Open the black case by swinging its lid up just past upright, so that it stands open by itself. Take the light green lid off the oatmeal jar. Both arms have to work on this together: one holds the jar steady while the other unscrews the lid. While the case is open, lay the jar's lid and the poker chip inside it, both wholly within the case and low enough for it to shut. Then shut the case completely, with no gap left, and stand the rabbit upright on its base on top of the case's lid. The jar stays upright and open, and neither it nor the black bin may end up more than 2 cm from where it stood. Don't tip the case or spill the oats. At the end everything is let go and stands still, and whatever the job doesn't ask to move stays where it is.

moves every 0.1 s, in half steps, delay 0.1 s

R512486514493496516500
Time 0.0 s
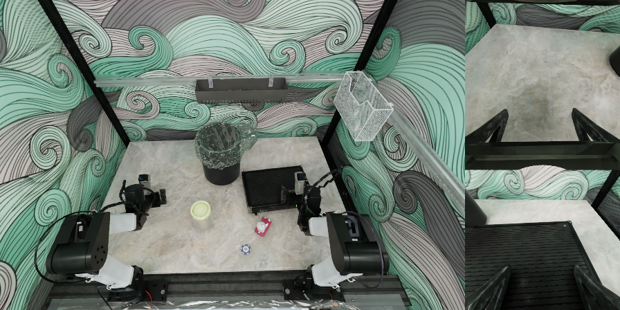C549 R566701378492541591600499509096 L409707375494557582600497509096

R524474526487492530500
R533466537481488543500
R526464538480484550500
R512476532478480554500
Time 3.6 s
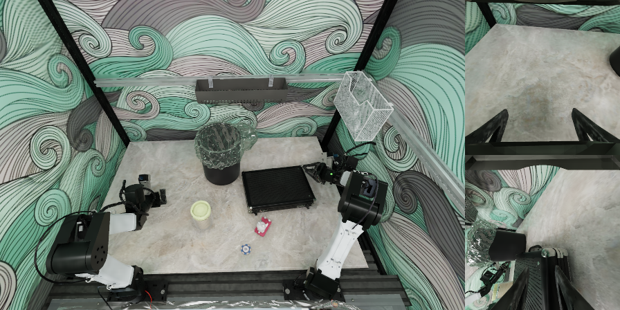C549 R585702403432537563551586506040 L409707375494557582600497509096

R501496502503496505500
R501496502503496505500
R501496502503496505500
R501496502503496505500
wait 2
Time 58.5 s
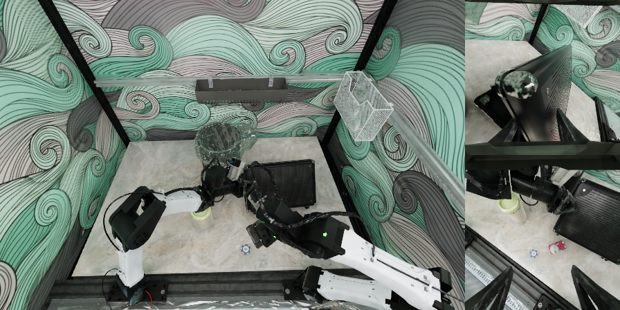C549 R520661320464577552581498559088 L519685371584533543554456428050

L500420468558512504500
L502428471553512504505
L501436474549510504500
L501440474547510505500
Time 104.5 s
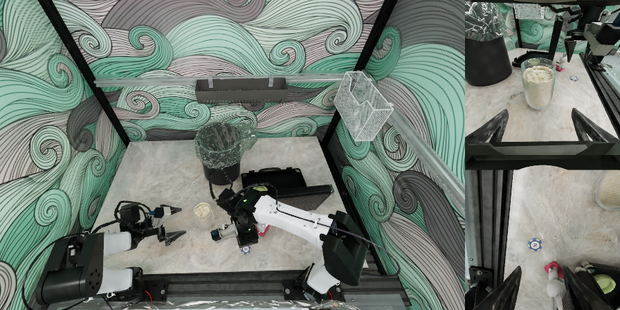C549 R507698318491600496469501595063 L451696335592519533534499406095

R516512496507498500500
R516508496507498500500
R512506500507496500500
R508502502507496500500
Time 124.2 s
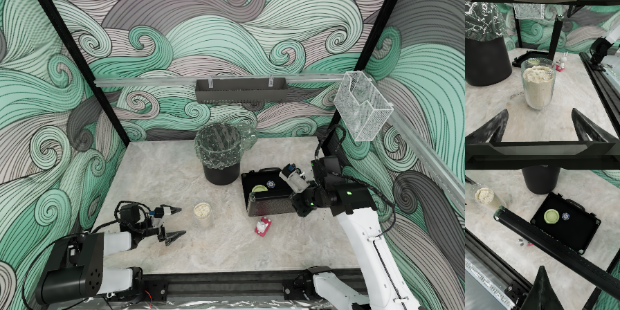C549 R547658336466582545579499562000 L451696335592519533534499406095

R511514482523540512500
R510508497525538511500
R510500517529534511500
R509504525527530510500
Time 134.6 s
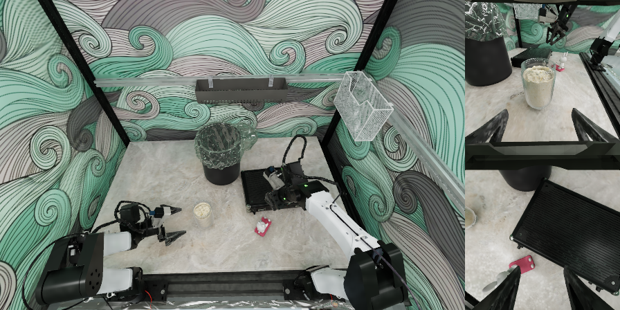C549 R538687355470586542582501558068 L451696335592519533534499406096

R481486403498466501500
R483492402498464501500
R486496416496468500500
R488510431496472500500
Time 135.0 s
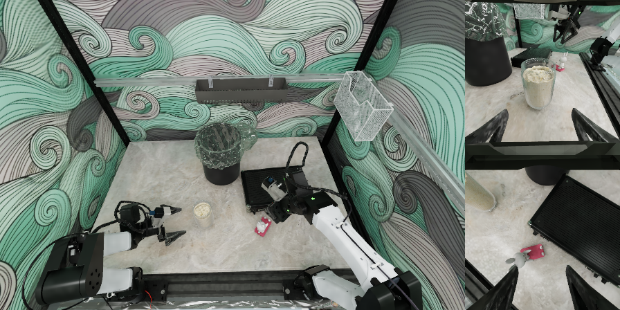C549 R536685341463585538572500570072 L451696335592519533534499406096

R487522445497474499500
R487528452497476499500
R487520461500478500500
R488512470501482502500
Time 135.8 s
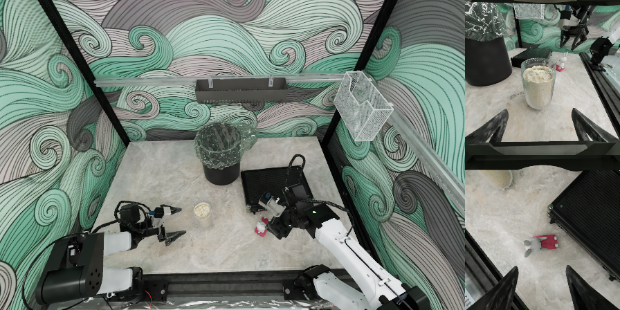C549 R535691331460587530561501579072 L451696335592519533534499406096

R488504484505486504500
R489498488505490504500
R488494495505492504500
R489492497505492504500
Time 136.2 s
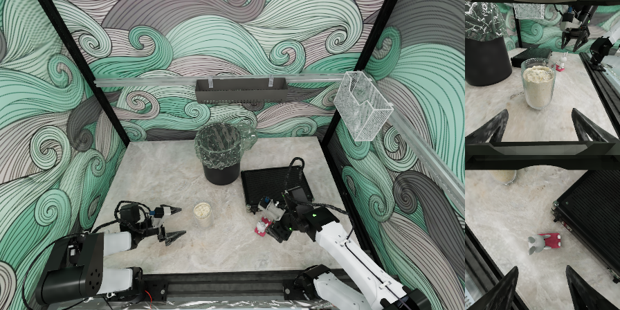C549 R534693330460587529559500581072 L451696335592519533534499406096

R492492498503494505500
R492492498503494505500
R492492498503494505500
R492492498503494505500
R492492498503494505500
R492492498503494505500
R492494498503494505500
R492492498503494505500
R493494500504496502500
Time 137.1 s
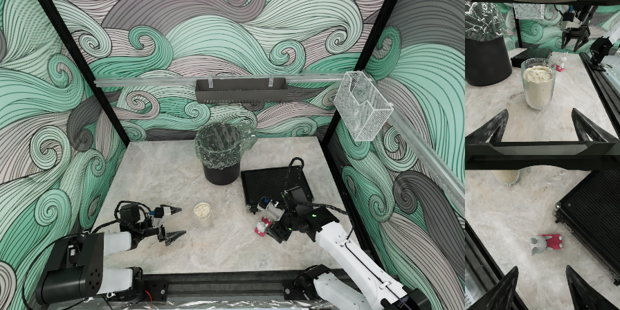C549 R534692329458586528557501582072 L451696335592519533534499406096

R495494499
R496494500
R497494499
R497494499
R497496499
R497496499
R497496499
R497496499
R497496499
R497496499
hold
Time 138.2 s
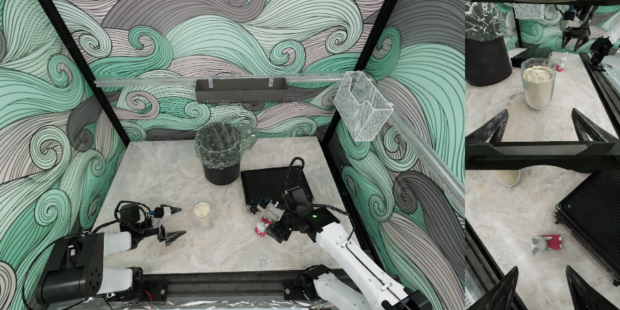C549 R534692329458586529557500582072 L451696335592519533534499406096

hold
hold
R484522504
R472540507
R474540508
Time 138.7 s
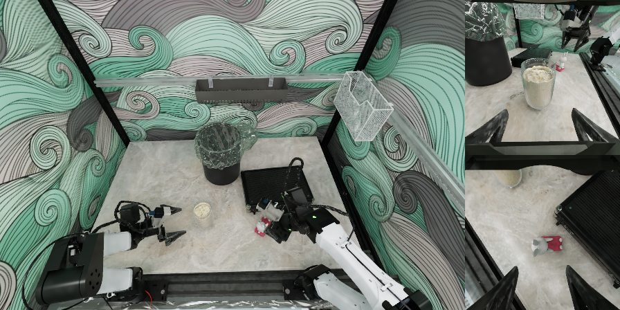C549 R532693329457585529555500583072 L451696335592519533534499406096

R480534518
R483528526503508501500
R482526524505508501500
R487520521503506501500
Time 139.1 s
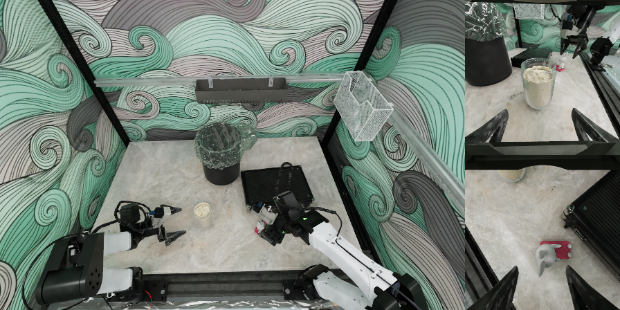C549 R528699329456586526554501584072 L451696335592519533534499406096

R492516518503508501500
R493514520503508501500
R494516517502506499500
R495518515
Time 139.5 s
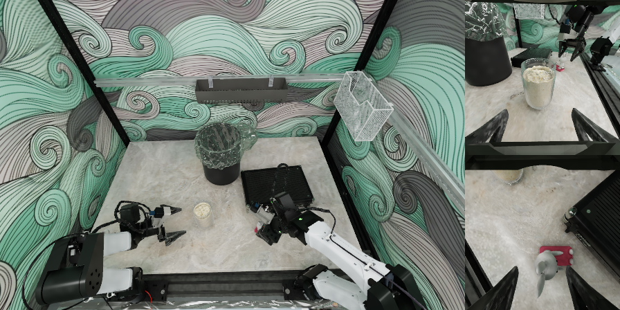C549 R526703331456585527554501584072 L451696335592519533534499406096

R495518515
R495518512502506499500
R499514510502506499500
R501508509502506499500
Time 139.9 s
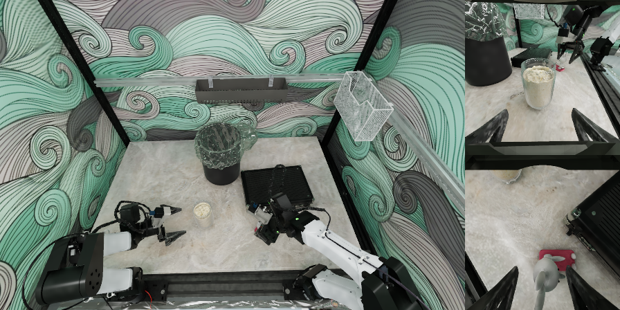C549 R525705332456585527554501584072 L451696335592519533534499406096

R503504510501506497500
R502504508
R504504507
R504502507
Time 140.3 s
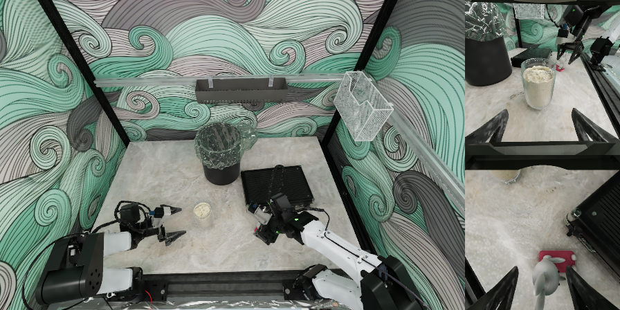C549 R525705332456585528554501584072 L451696335592519533534499406096

R504502507
R504502507
R504502507
R504502507
R504502507
R504500507
R501500506
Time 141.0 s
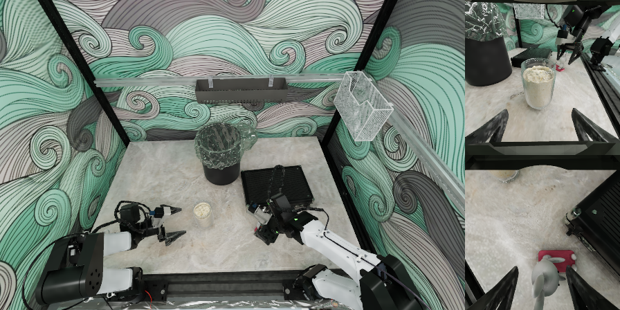C549 R525706332457586528555500583072 L451696335592519533534499406096

R500498504
R500496504
R499496503
R499496503
R499496503
R499496503
R499496503
R499496503
R499496503
R499496503
R499496503
R499496503
R499496503501500502460
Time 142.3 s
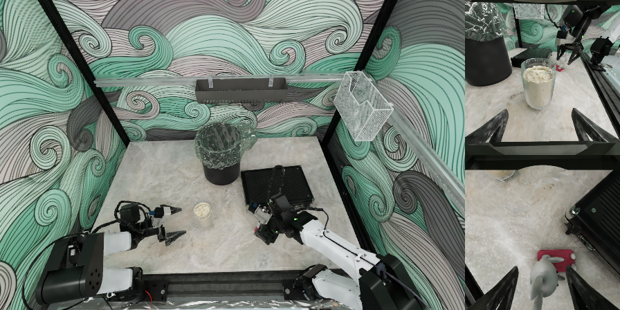C549 R525706332458586528556500583072 L451696335592519533534499406096

R499496503501500502460
R499496503501500502460
R498498501501498502466
R496496500501498502466
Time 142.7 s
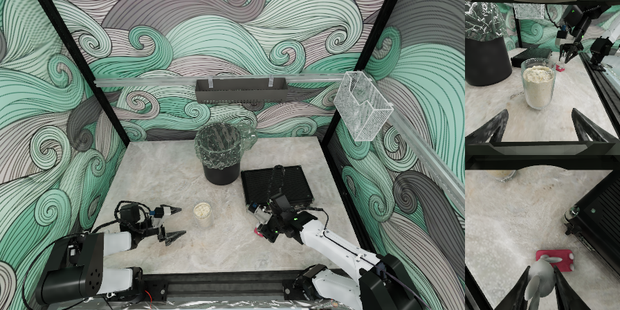C549 R525706332458586529556500583035 L451696335592519533534499406096

R496496500501498502466
R497496499
R498498501
hold
R498496501
R497496499
R497496499
R497496499
R498496501
R498498501
R497498499
R496496500
R497498499
R498496501
R498498501
R497496499
R498498501
R498498501
R497496499
R497498499
R496496500
R497496499
R498498501
hold
R497498499
R497498499
R497462502
R497428499
R496396500
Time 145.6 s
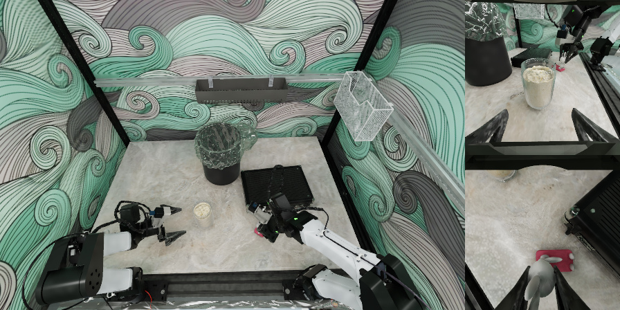C549 R525704333458586529556500583035 L451696335592519533534499406096

R500388496
R517412509494500497490
R532436523490500494490
R541472543487498494490
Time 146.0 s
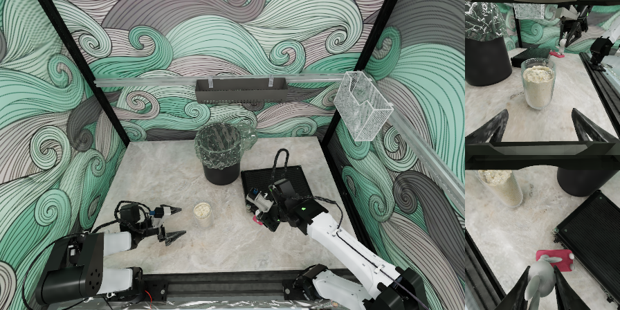C549 R524685338455583534557497582035 L451696335592519533534499406096

R542498552488494495490
R535510554489490497490
R530508557494488501490
R525500564498486504490
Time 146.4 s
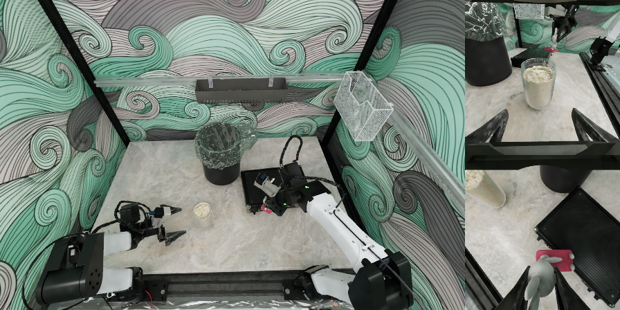C549 R533684350460586531561500580035 L451696335592519533534499406096

R524496567500486504490
R524496569500488504490
R523498568500488504490
R523500565498488504490
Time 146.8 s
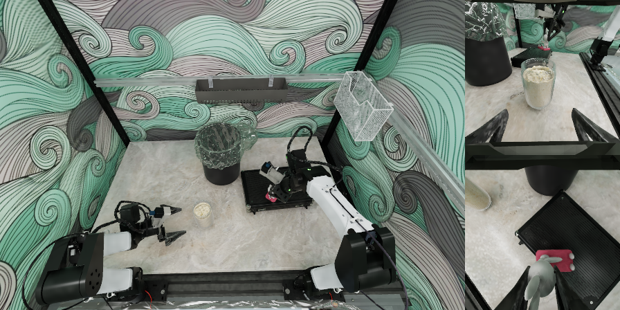C549 R538683362460586531560499580035 L451696335592519533534499406096

R521504561498490504490
R519508554496490505490
R514512540496490505490
R510512529496492505490
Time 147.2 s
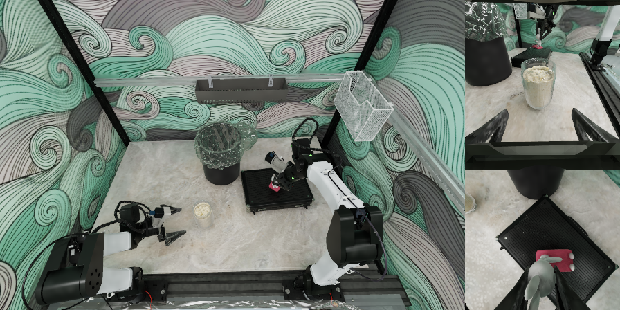C549 R544684375460586531559498581035 L451696335592519533534499406096

R503518512496492505490
R498522501495492507490
R494524497495494507490
R494526497497494506490
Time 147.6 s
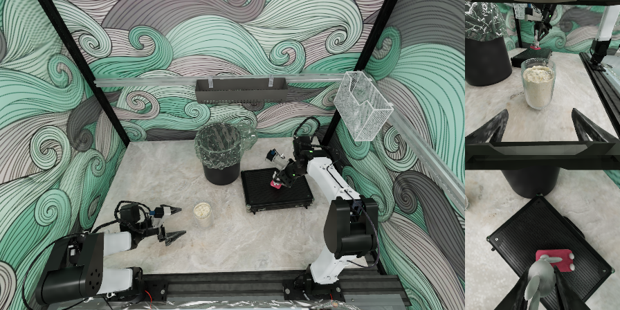C549 R545686377459586530558498582034 L451696335592519533534499406096

R494528497497496506490
R493534492494496506490
R493536492494496506490
R493534492494496506490
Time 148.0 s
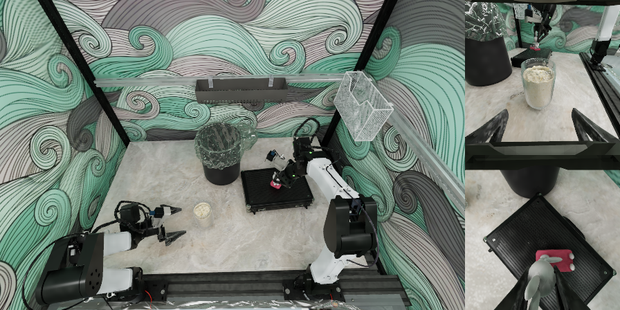C549 R545688378459586531557498582034 L451696335592519533534499406096

R493528492494496506490
R493522492496496505490
R493518492496496505490
R494518490494496506490
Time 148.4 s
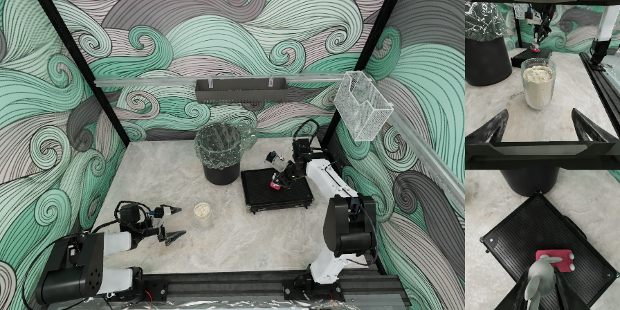C549 R545689378459586531557498582034 L451696335592519533534499406096

R494518490494496506490
R494518490494496506490
R494516490494496506490
R494518490494496506490
R494518490494496506490
R494518490494496506490
R493518488494496506490
R493518488494496506490
R494516490494496506490
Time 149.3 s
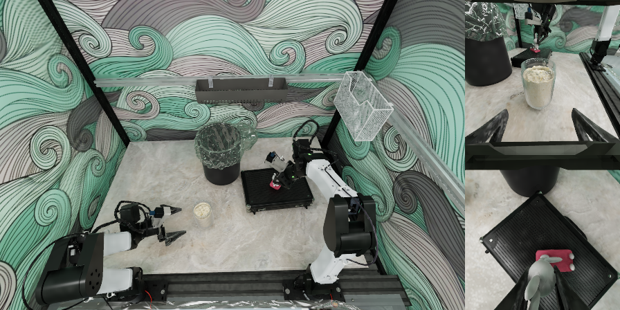C549 R545690378459586531557498582034 L451696335592519533534499406096

R496512493496496505490
R497510495496496505490
R497510495495496503490
R496510493495498503490
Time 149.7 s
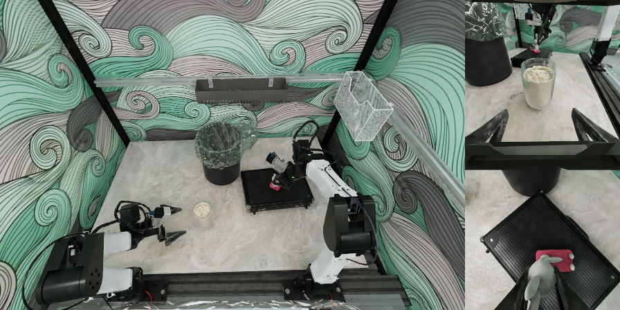C549 R545690377458586530557499582034 L451696335592519533534499406096

R496508493
R496506493
R496506493
R496506493
R496506493
R496506493
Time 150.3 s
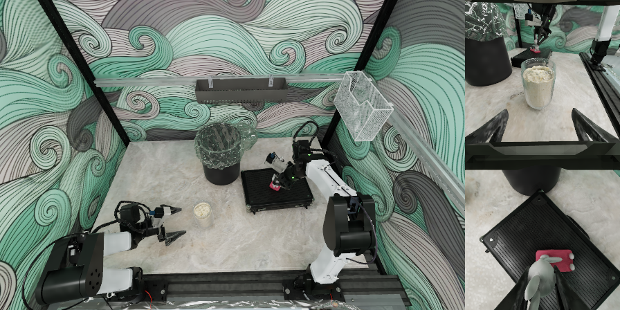C549 R545691377458586530557499582034 L451696335592519533534499406096

R497506495
R499506494
R500504496
R500502496
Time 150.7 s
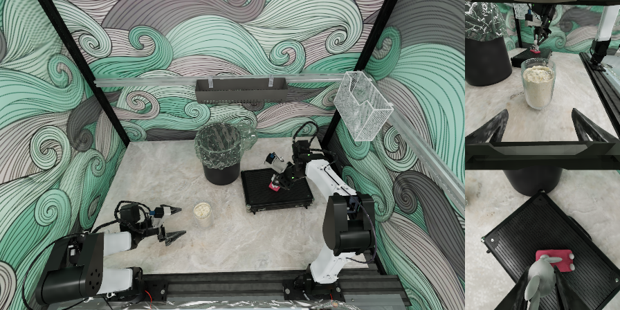C549 R544691377457585529556501583034 L451696335592519533534499406096

R500502496
R500508496
R501514495
R500514496
R500500500
R500500500500500500490
hold
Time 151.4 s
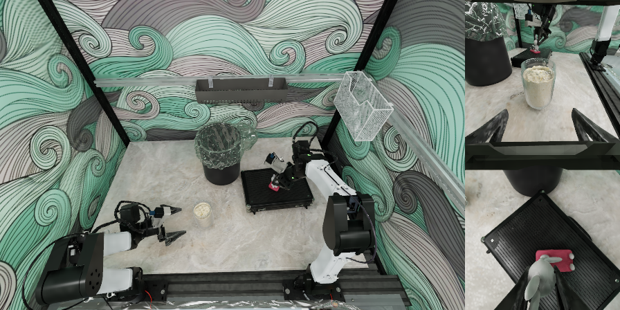C549 R544691377456585529556500583034 L451696335592519533534499406096

hold
R500500500500500500540
R500500500500500500540
R500500500500500500536
R500502500500500500505
hold
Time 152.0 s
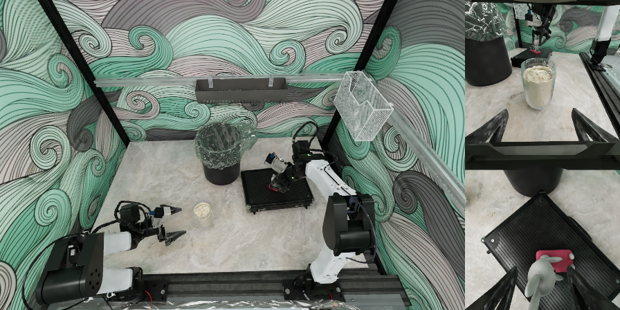C549 R544691377456585529556501583075 L451696335592519533534499406096

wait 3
R510482494
R520462486
R528444481
R529424479
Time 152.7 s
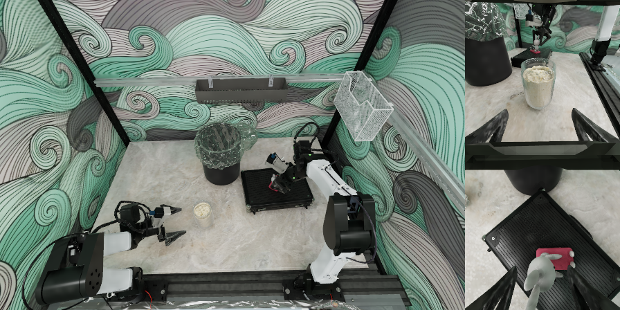C549 R546691377456586528557502582075 L451696335592519533534499406096

R527412475
R526410469
R526414464
R525420463
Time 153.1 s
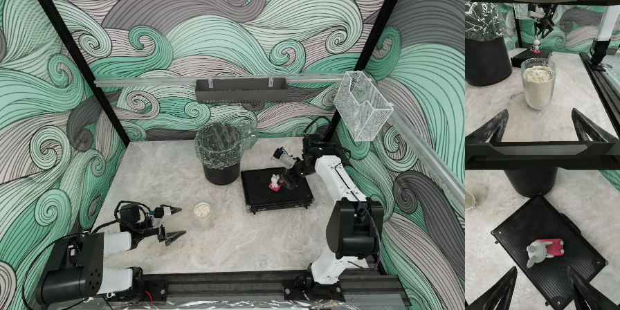C549 R551679375456585530557501582075 L451696335592519533534499406096

R516442468
R506460474
R499476478
R498480485
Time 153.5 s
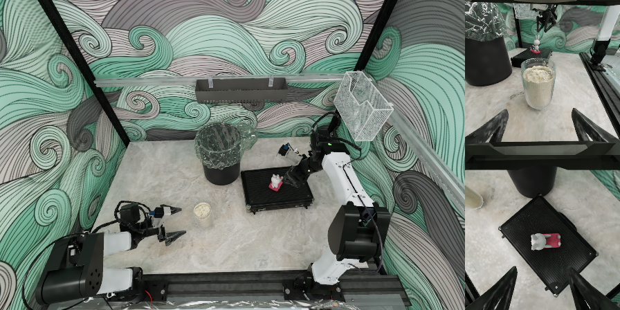C549 R553675372456585528557502582075 L451696335592519533534499406096

R498478489
R499476491
R498476492
R498476492
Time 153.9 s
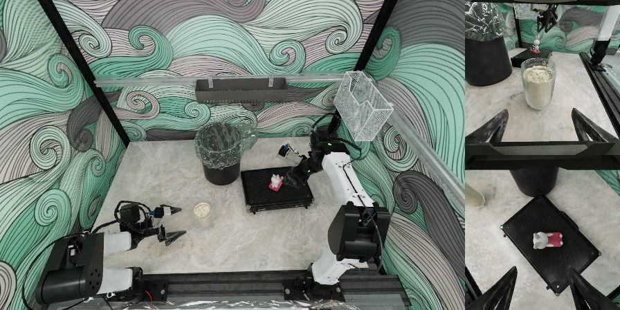C549 R553675372456586527556502583075 L451696335592519533534499406096

R499476494
R499476494
R499476494
R499476494
R499476494
R499478494
R500484496
R500492496
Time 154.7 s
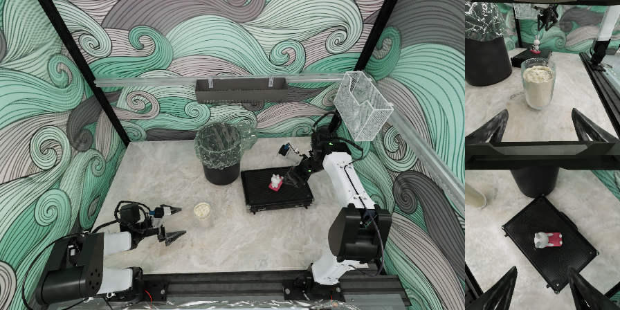C549 R553672371456585529556501583075 L451696335592519533534499406096

hold
hold
hold
hold
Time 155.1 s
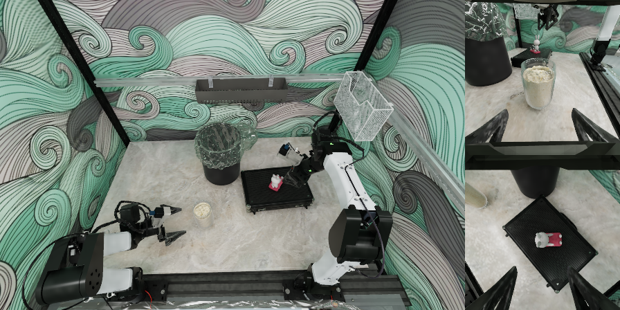C549 R553672371456585529556501583075 L451696335592519533534499406096

hold
hold
hold
hold
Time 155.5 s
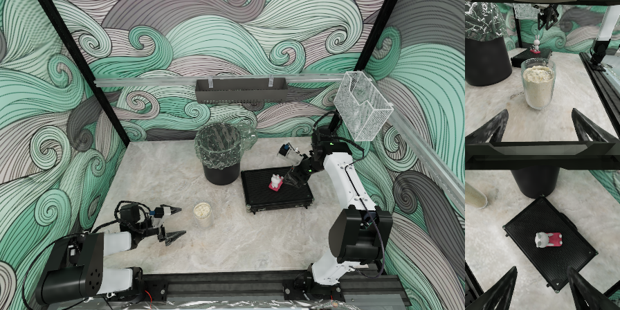C549 R553672371456585529556501583075 L451696335592519533534499406096

hold
hold
hold
hold
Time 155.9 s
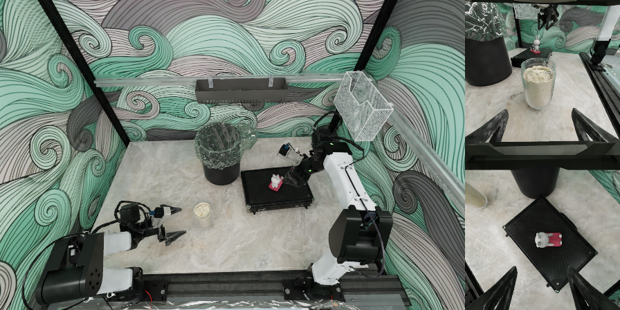C549 R553672371456585529556501583075 L451696335592519533534499406096

done
